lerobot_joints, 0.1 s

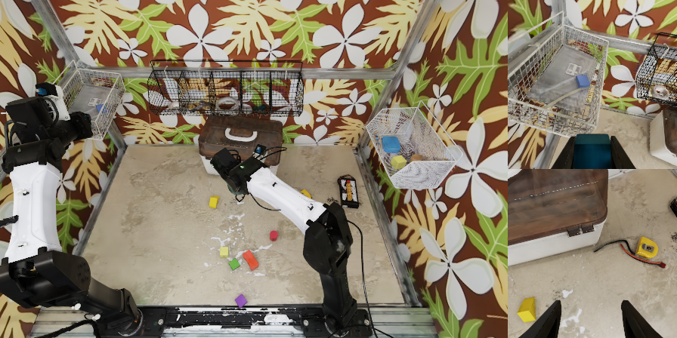R joints 44 114 106 -63 40 63, 393 -68 207, 61 -27 -74, -42 -91 -2, 58. L joints 19 89 103 -35 10 -3, 449 432 421, 91 14 -38, 19 -98 10, 28. Camera -108 -60 898, 62 0 -78, 0 -100 0
{"right_j1.pos": 43.9, "right_j2.pos": 113.5, "right_j3.pos": 106.4, "right_j4.pos": -62.7, "right_j5.pos": 39.7, "right_j6.pos": 62.6, "right_grip.pos": 60, "left_j1.pos": 19.1, "left_j2.pos": 89.4, "left_j3.pos": 102.9, "left_j4.pos": -35.0, "left_j5.pos": 10.2, "left_j6.pos": -2.9, "left_grip.pos": 30}

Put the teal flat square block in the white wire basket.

{"right_j1.pos": 46.9, "right_j2.pos": 118.5, "right_j3.pos": 110.8, "right_j4.pos": -62.1, "right_j5.pos": 41.4, "right_j6.pos": 66.1, "right_grip.pos": 60, "left_j1.pos": 19.1, "left_j2.pos": 95.0, "left_j3.pos": 109.7, "left_j4.pos": -27.7, "left_j5.pos": 4.5, "left_j6.pos": -10.1, "left_grip.pos": 0}
